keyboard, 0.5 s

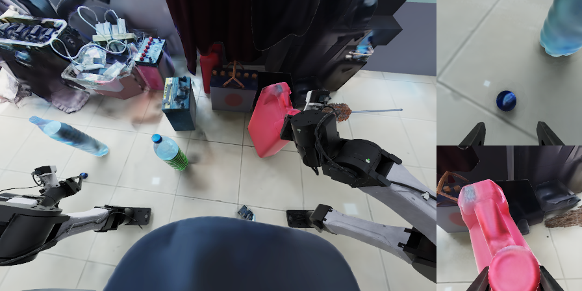R 246 402 261, 15 48 86, 99 1 -17, 47. L -661 658 104, -22 72 66, 94 -2 33, 54. Camera 725, -1 92 38, 100 1 0

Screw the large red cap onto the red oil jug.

R> a14 f3 w4 k1 e9 l1 x2 L> x1
